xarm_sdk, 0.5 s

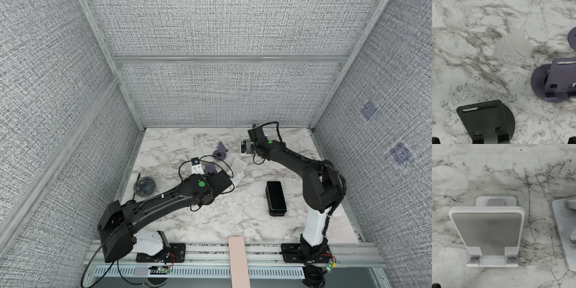R 484 -126 121, 69 0 -73, 2 -100 1, 98. L 249 156 181, 70 28 -66, 33 -94 -5, 90. Camera -127 67 876, 64 1 -77, 0 -100 -1
right.set_servo_cartesian([483.9, -126.1, 121.3, 178.8, -43.5, 1.7])
right.set_gripper_position(845)
left.set_servo_cartesian([249.5, 155.8, 180.9, -175.2, -48.7, 15.7])
left.set_gripper_position(774)

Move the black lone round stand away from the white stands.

right.set_servo_cartesian([391.2, -217.7, 182.3, 180.6, -41.3, 2.9])
right.set_gripper_position(847)
left.set_servo_cartesian([192.8, 159.0, 139.7, -176.5, -51.0, 26.7])
left.set_gripper_position(771)
